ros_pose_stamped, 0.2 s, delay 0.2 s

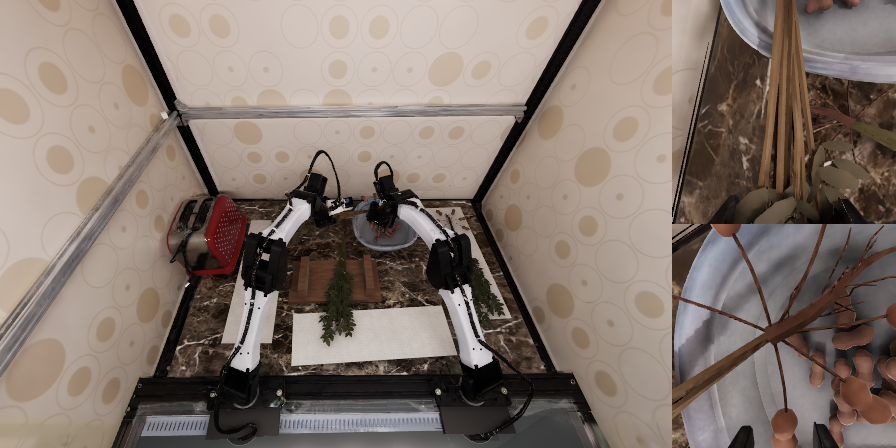R 563 -89 86, 43 20 -88, -27 -90 -34, 34. L 561 78 109, 43 -36 -83, -90 -23 -37, 53. Camera -127 67 896, 64 -1 -77, -1 -100 0
right_pose: {position: {x: 0.5629, y: -0.0893, z: 0.0859}, orientation: {x: -0.954, y: 0.173, z: -0.202, w: 0.142}}
right_gripper: {position: 0.0339}
left_pose: {position: {x: 0.5614, y: 0.0780, z: 0.1094}, orientation: {x: -0.725, y: 0.622, z: -0.296, w: 0.003}}
left_gripper: {position: 0.0527}

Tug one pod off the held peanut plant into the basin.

right_pose: {position: {x: 0.5606, y: -0.0888, z: 0.0836}, orientation: {x: -0.955, y: 0.172, z: -0.198, w: 0.139}}
right_gripper: {position: 0.0347}
left_pose: {position: {x: 0.5614, y: 0.0785, z: 0.1122}, orientation: {x: -0.726, y: 0.620, z: -0.298, w: 0.005}}
left_gripper: {position: 0.0123}
